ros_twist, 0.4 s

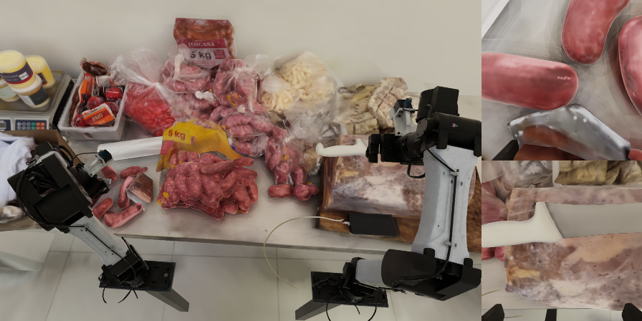R 275 -355 306, 43 0 -90, -1 -100 0, 94. L 277 508 39, 32 -12 -94, -58 -81 -9, 67. Camera -159 -8 914, 54 4 -84, 6 -100 0

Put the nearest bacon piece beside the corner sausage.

right_twist: {linear: {x: 0.000, y: 0.000, z: 0.000}, angular: {x: 0.00, y: 0.00, z: 0.00}}
right_gripper: {position: 0.094}
left_twist: {linear: {x: -0.003, y: -0.001, z: -0.004}, angular: {x: 0.00, y: 0.00, z: 0.01}}
left_gripper: {position: 0.080}
